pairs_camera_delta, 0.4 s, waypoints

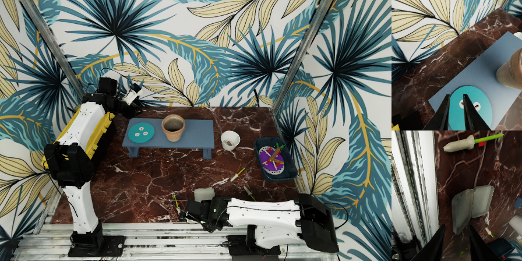R 52 334 779, -5 32 95, -8 -95 31, 40. L -271 -96 909, 47 5 88, 74 52 -42, 21. Camera 882, 2 -62 -78

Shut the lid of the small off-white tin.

R: rotation rx=+0.0 ry=+0.0 rz=+0.1 grip=+1 | L: position x=-33 y=+14 z=+45 rotation rx=+2.0 ry=+10.4 rz=+11.4 grip=-1
